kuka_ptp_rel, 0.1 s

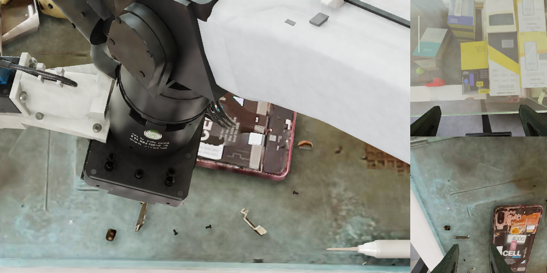R joints 40 113 84 -54 0 -36, 301 -57 50, 8 7 -99, 97 -24 6, 37. L joints 12 76 98 -84 7 11, 275 347 305, 47 -2 -88, -2 -100 1, 92. Camera 2 -4 700, 44 -15 -89, -7 -99 13

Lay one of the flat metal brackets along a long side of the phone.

R: PTP_REL {A1 -0.04, A2 0.21, A3 -1.51, A4 0.07, A5 0.01, A6 -0.15}
